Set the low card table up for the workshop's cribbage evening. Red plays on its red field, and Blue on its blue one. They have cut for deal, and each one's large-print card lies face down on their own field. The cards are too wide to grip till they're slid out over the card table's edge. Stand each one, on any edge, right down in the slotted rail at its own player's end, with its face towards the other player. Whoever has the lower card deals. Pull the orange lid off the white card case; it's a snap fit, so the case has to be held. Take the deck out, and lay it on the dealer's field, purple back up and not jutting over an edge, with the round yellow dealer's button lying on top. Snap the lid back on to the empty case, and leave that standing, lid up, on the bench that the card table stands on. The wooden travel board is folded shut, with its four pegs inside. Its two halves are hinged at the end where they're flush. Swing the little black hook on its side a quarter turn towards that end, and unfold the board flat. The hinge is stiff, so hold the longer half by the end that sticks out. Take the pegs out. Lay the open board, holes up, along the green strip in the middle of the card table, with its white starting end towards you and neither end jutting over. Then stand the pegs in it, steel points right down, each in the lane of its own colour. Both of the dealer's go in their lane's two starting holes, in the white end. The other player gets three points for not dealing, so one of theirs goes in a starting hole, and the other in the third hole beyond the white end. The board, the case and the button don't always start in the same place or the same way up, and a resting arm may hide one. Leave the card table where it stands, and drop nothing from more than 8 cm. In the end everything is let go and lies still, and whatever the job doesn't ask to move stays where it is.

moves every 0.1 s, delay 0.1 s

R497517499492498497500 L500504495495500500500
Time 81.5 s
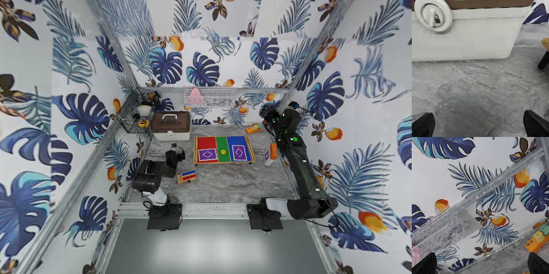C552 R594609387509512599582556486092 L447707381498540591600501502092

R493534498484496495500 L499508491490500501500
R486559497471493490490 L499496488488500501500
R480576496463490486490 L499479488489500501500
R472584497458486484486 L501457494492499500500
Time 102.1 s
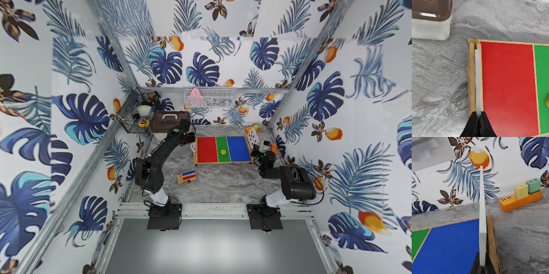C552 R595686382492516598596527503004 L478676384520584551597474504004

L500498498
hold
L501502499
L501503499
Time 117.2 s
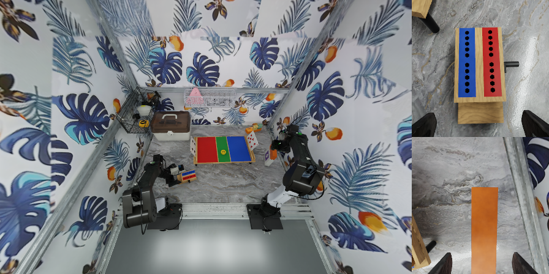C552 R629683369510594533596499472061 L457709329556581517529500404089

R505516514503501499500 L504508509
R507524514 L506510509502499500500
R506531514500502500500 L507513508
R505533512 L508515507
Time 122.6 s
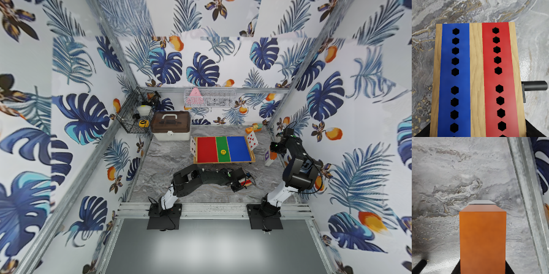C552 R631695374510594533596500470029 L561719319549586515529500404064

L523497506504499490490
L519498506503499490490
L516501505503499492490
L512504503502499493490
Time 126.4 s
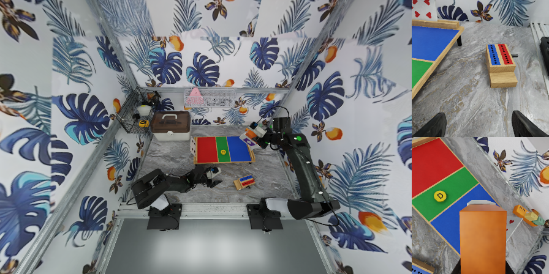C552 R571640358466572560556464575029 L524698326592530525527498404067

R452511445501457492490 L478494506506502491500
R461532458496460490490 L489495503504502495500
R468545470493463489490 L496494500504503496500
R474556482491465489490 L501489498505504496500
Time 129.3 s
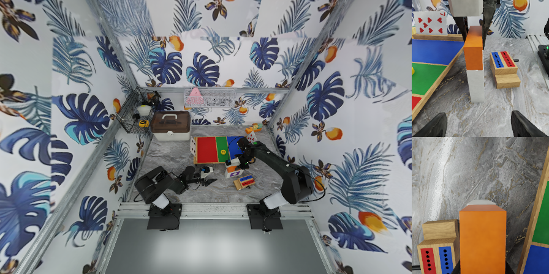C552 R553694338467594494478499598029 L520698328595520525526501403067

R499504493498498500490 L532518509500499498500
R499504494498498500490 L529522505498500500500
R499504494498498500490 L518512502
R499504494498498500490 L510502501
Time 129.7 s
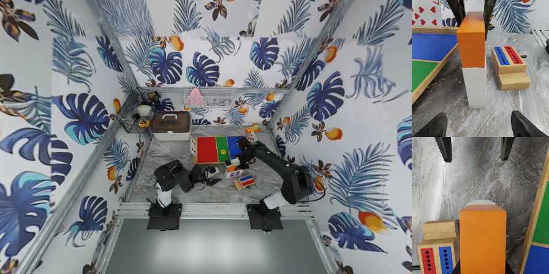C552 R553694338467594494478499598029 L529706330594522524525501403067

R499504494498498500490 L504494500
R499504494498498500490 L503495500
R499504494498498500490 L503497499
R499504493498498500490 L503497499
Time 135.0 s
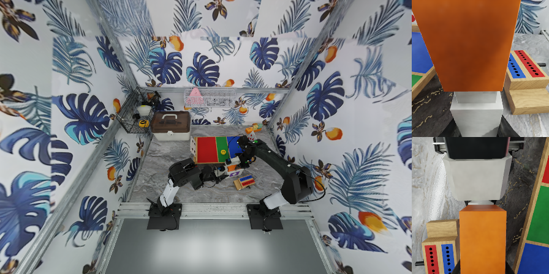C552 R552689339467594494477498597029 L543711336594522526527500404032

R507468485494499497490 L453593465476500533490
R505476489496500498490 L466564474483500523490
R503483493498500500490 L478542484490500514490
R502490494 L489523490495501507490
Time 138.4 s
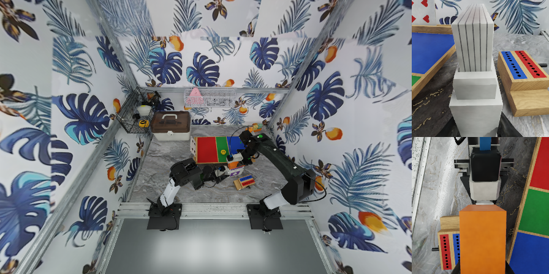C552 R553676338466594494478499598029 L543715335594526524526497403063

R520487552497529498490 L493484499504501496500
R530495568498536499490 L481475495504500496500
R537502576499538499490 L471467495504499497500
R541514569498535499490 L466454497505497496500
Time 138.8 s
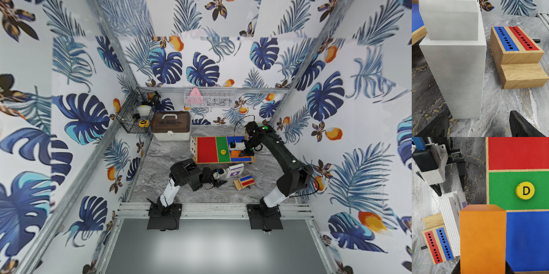C552 R559671354465593504504498600029 L538719330592533520524494403064

R542520564499532499490 L469448500506496495500
R533521543498523499490 L483442504508497493493
R524518528497515498490 L495439508509497492493
R513511516498508498490 L509437512509498491493
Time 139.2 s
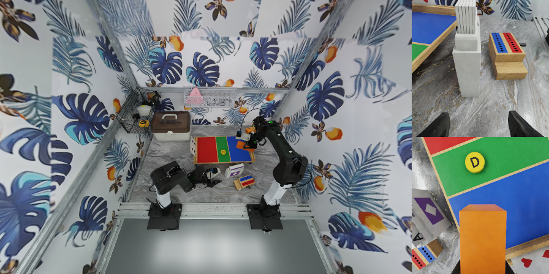C552 R573676371467593513535500594029 L528706328592533523525495403058

R506508510499505498490 L517437515509499491500
R504507507499504498490 L525443518507500494493
R503508506499503498490 L529450517505500497495
R503508506499503498490 L529456516504500497494
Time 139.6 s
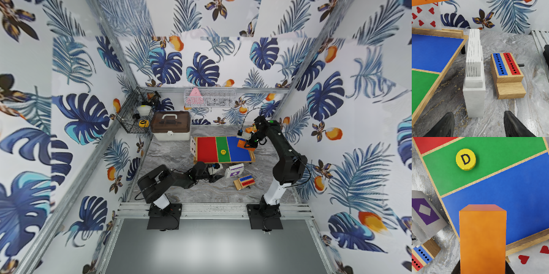C552 R573676372467593513537500593029 L533695332592531523525497403050

R503508506499502498490 L528458514505501495500
R502507505 L519464512506499494500
R502506504 L512472510506499494500
R501503502 L508478507506498494500
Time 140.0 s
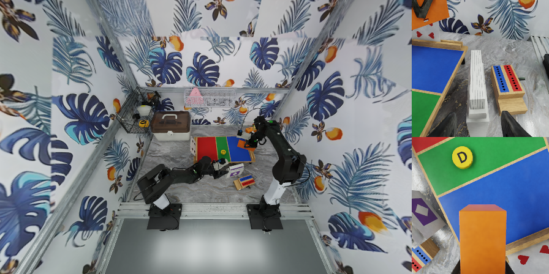C552 R574678373468594513538500592029 L539690334592532521523496403047

L507477507507498493500
L508474508507498492500
L508473508508498492500
L507473508508498492500
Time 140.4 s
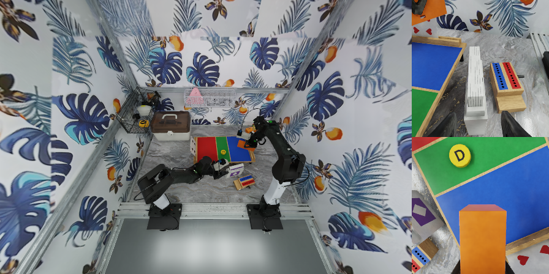C552 R574678374469594513539500592029 L539691334592534520523496403047

L506475508507498492500
L504481506506498494500
L502486504504499495500
L501491502502499497500
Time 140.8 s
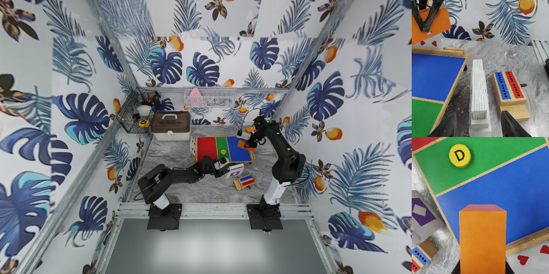C552 R574678374469594513539500592029 L540686335593528522524499403047

L500494501
L500497500
hold
hold
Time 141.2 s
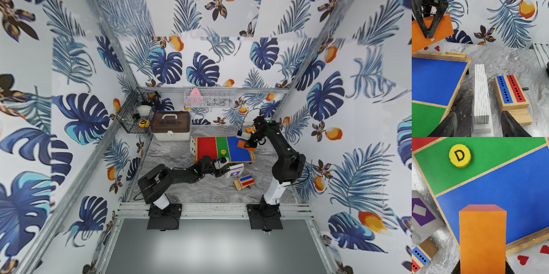C552 R574678374469594513539500592029 L541685336594526523524501403047

hold
L503498502500499499500
L506498504501498498500
L513502506501497498500
L520509506500497498500
L521520505
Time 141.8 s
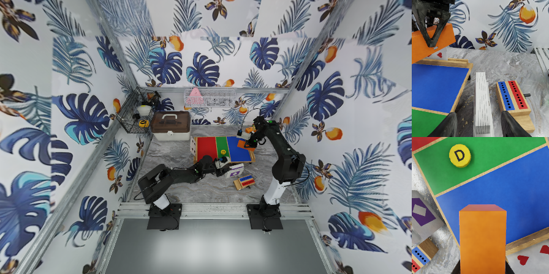C552 R574678374469594513539500592029 L543682337594522525525503403047

L519528504498498501500
L511529502497499503500
L505527501497499503500
L502519501497499503500
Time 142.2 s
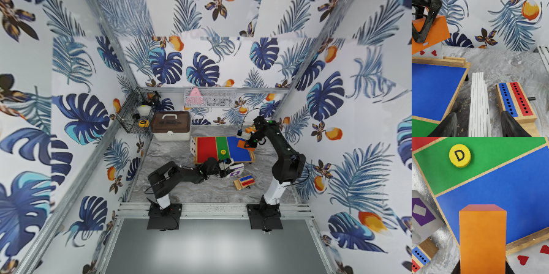C552 R574678374469594513539500592029 L549688337594524525526502403047

L500515501497499502500
L500514500497500502500
L500514500497500502500
L500515500497500502500
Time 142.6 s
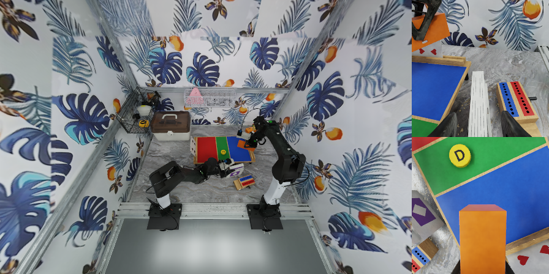C552 R574678374469594513539500592029 L549688337594523526526502403047

L500515500497500503500
L499513500498500503500
L499508500
L499505500
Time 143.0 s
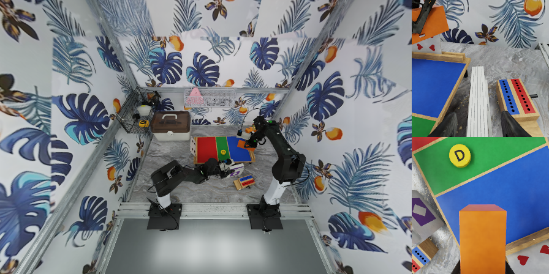C552 R574678374469594513539500592029 L549691337593525526526501403047

L499505500
L499504500
L499503500
L499502500
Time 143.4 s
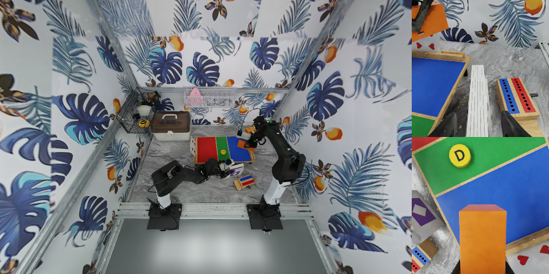C552 R574678374469594513539500592029 L549692337593525525526501403047

L499502500
L499502500
L499502500
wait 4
L500500499500500500460
L500500499500500500460
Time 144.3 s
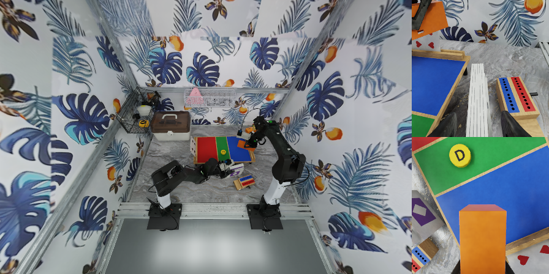C552 R574678374469594513539500592029 L549692337593526525526501403036

L500500500500500500475
L499500500500500500483
L499500500500500500483
L500500499500500500483
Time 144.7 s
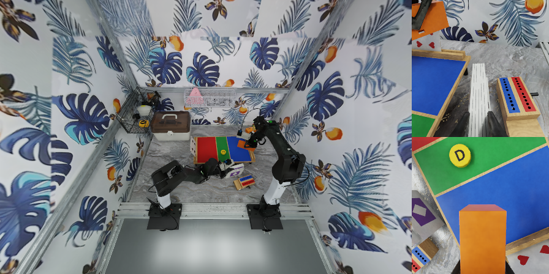C552 R574678374469594513539500592029 L549692337593526526526501404018

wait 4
L498501499498500501490
L497503498497500503490
L496496498496500505490
L496489497495500507490
L495477496495500507490
L496466496495500506490
L498448498497500503490
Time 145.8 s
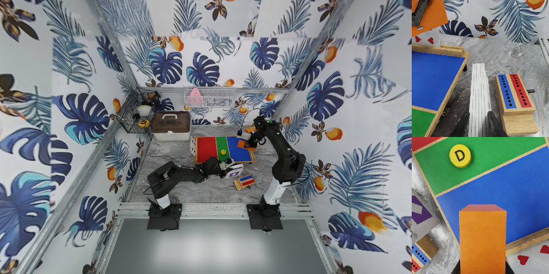C552 R574678374469594513539500592029 L547690336591535524527498404018

L500432499
L503415501503500495490
L505405502506500491490
L506411503508500488490
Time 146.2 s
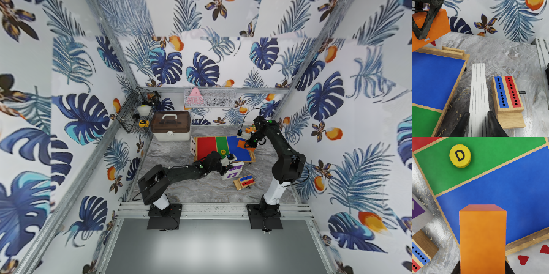C552 R574678374469594513539500592029 L547675336589539524527496404018

L507419503509500486490
L499440510499491486490
L492451517490482486490
L478450526478468480490
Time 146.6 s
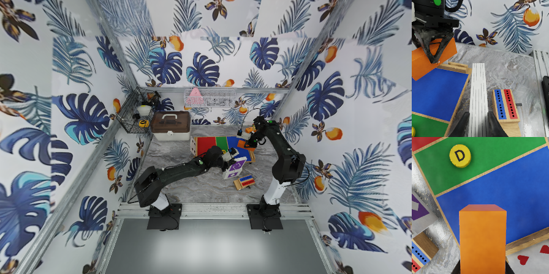C552 R574678374469594513539500592029 L548667338589537526531494405018

L465447533468457476490
L454439536464449466490
L448432536464445458490
L446430537470445447490
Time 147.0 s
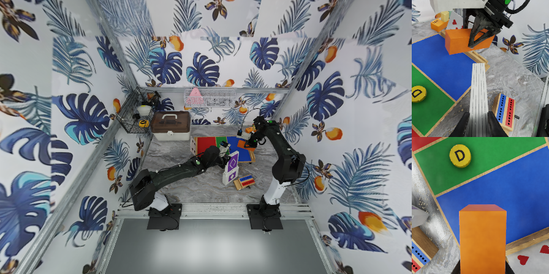C552 R574678374469594513539500592029 L539665344577543548563464432018

L445433537476446440490
L446464533481450439490
L447493531483454440490
L443517523485457442490
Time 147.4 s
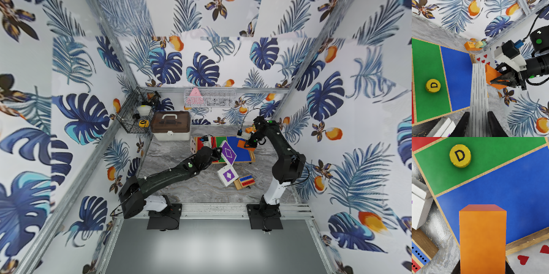C552 R574678374469594513539500592029 L523661353557531576559420488018

L439521518488458441490
L438514510495461442490
L438506505500464443490
L450501503504472452490
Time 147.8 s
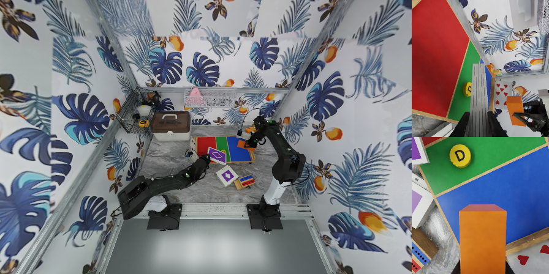C552 R574678374469594513539500592029 L506682354536532587532408521018

L462500502507479461490
L479503503506487475490
L491512503503493488490
L497500505504496491490
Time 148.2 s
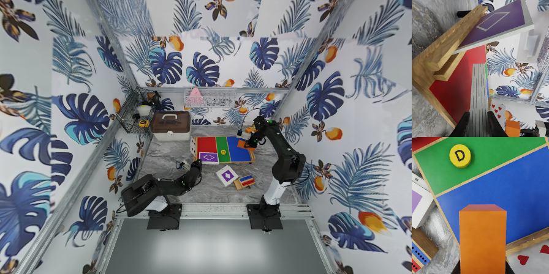C552 R574678374469594513539500592029 L494695352525530592508405529018

L500486507506496491490
L499482506506496492490
L498482506506496493490
L499482506506497493490
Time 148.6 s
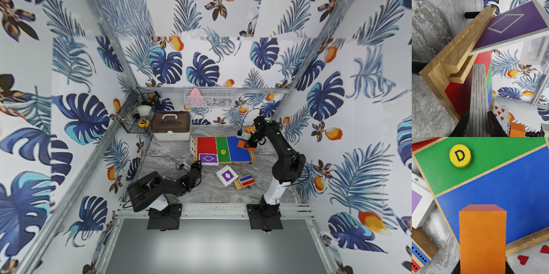C552 R574678374469594513539500592029 L494697352525530592506405530018

L499482506506497493490
L499484505505497493490
L499488504504498495490
L499492503502498497490
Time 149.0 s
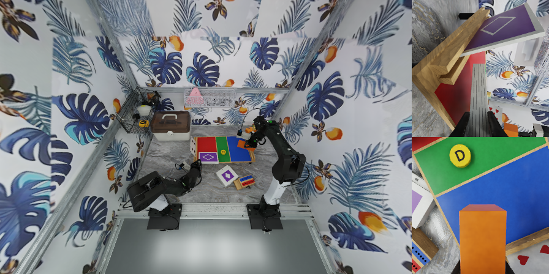C552 R574678374469594513539500592029 L494694353524526593502404526018

L500495502
L501498501
L501498500
L502498500
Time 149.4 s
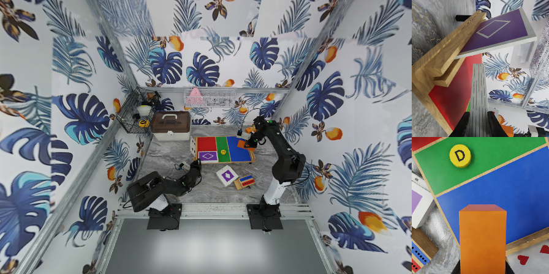C552 R574678374469594513539500592029 L493693354523524594500403525018

L502498500
L502498500
L502498500
L502498500
L501498500
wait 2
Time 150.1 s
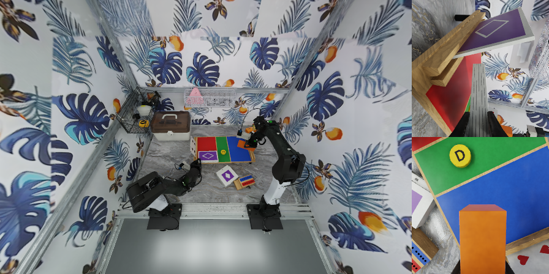C552 R574678374469594513539500592029 L494693354523524594499403525018

hold
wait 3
R495498494500499500490 L502497501502501497490
R490496487499497500490 L503495502504501495490
R477491471499493500490 L503500502504501494490
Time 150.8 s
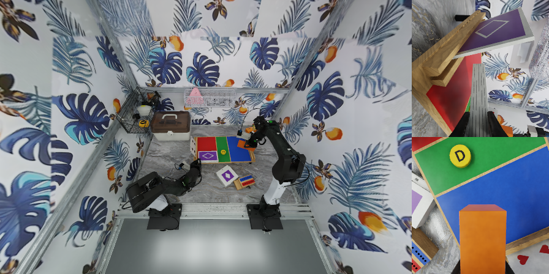C552 R574677373469594513539500592029 L494692354523524594499403525018

R464490455499489500490 L502508502504501495490
R457496441499485500490 L499523499500501499490
R456501437500484500490 L495532497497501503490
R462516438501484500490 L494524496497501503514
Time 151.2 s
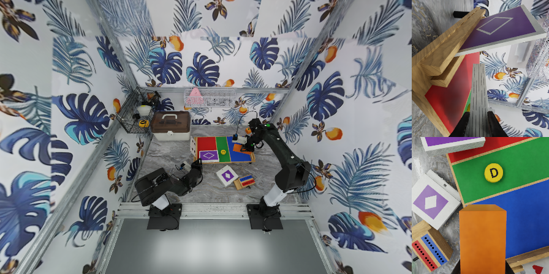C552 R562672359466594511525497597029 L495695355524522595497403523018

R467528442502485500490 L496513497498501501511
R475538454500489500490 L497503498501501498512
R479539467500493499490 L497505497
R486533484499497499490 L497510497500501501509
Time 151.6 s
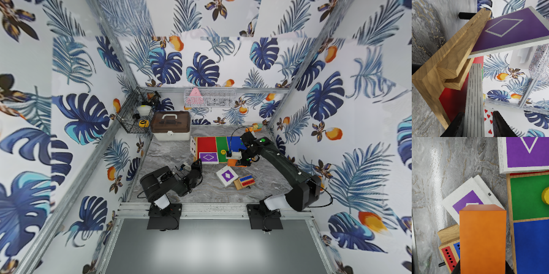C552 R551679338464593504506498600029 L495697355524521595495403523030

R491528491498499498490 L496515496499501502508
R496518499 L495520496498501503513
R499512501 L493521495497500503509
R500509502 L490523490496498504512
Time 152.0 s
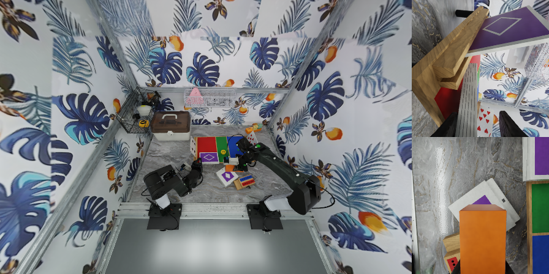C552 R548685333464593501503500600029 L495697355524518595493402521045

R501509501 L487525486496496505508
R501509501 L486526475495496506506
R501509501 L487526466495497507500
R501509500 L490522465495499507500
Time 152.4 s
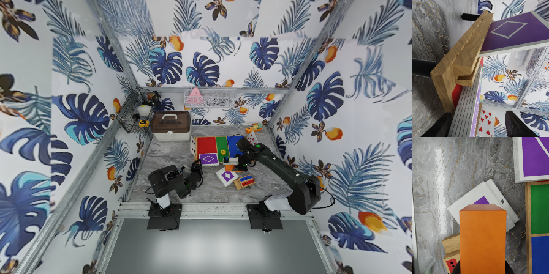C552 R548685334464593502504499600029 L495701350523520595493403522056

R502507500 L492517470496500507500
R501505501 L492515481496500507500
R501503501 L491519487495500510500
R500503501 L495523492494499512484
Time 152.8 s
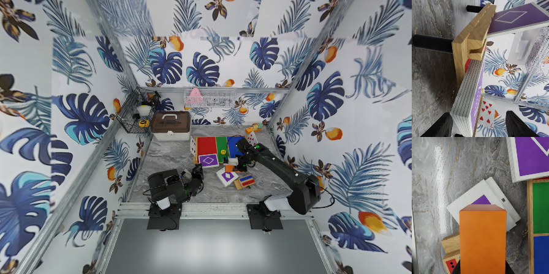C552 R548687334466594502504500600029 L496700344524519595491403522056

L501523493494499513484
L512519495495499512473
L519514496496499510481
L522511497497500508476
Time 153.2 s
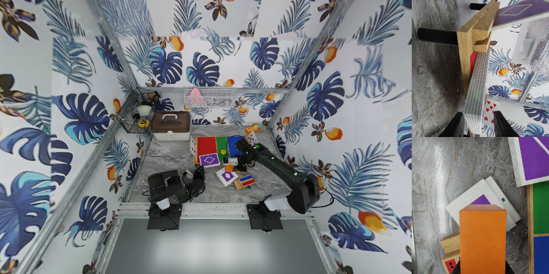C552 R548687334466594502504500600029 L500700343523521595493403523028

L520513497496500509485
L513516497496500509483
L510513497497500507483
L502515497498500507483
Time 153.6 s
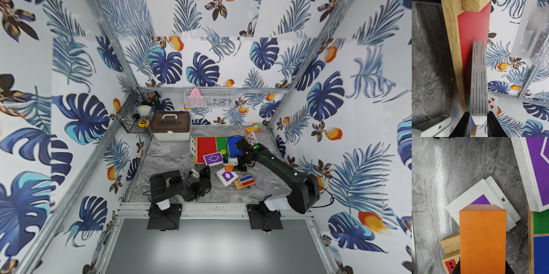C552 R548687334466594502504500600029 L510698343525521594493403524018

L497515497498500507490
L495515497498499507490
L494515497498500507490
L494515497498500507490
L494515498498500507490
L494515498498500507490
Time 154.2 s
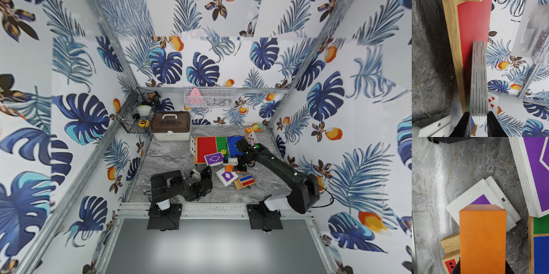C552 R548687334466594501504500600029 L511698343525521594492403524018

L495514498498500507490
L494513498498500507490
L494513498498500507490
L494512498498500507490
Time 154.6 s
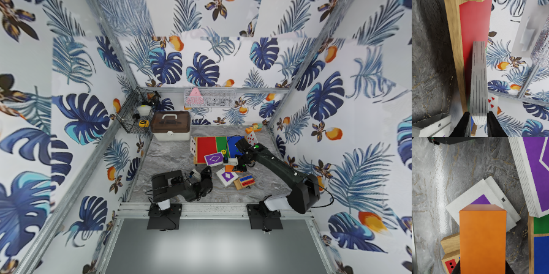C552 R548687334466594501504500600029 L511699343525521595492403524018

L494512498498500507490
L495510498498500506490
L495510498498500506490
L495509498498500505490
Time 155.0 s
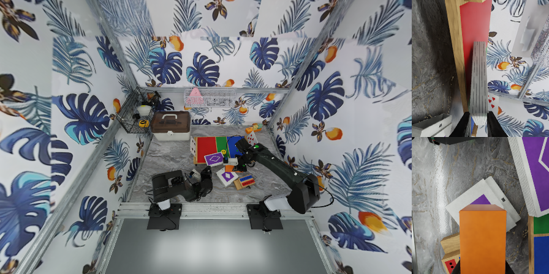C552 R548687334466594501504500600029 L511699343524521595493403523018

L496509499498500505490
L496508499498500504490
L497508498498500504490
R500500495495500499490 L499509498498500504490
R499500491491500497490 L500509499498500505490
R494498491484501496490 L505509500498500505490
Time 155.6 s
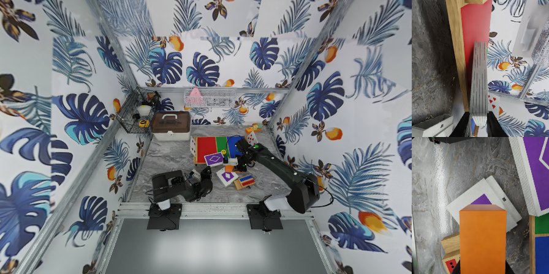C552 R548689333468595498504504600029 L511699343524521595494403523018

R487491494480501496490 L510510501498500505490
R481488501480501497490 L516509503498500505490
R480489503481501498490 L522508503498501504490
R484493503487501499490 L527507503497503503490
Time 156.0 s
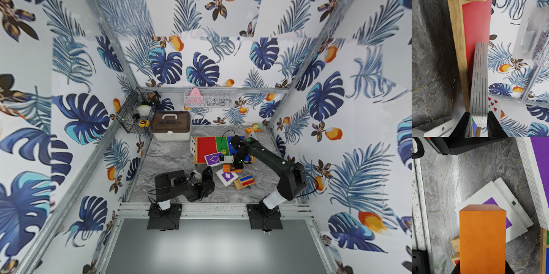C552 R543688336472594481505521598029 L512700344519521596496403522018

R489495504493501500490 L529506502497505502490
R493498501497500501490 L532504502497506501490
R495500502 L535503501497507500490
R496501500 L536501502498509500490
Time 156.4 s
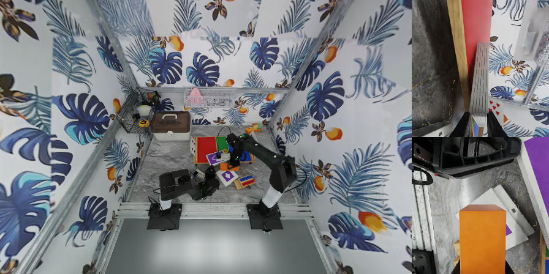C552 R541689337473593477506526596029 L516701346516522596497403522018

R497503499 L536500503498510499490
R497502498 L531498508498511498490
R499501496498500501490 L528497513498512497490
R498499497 L523496518498513497490
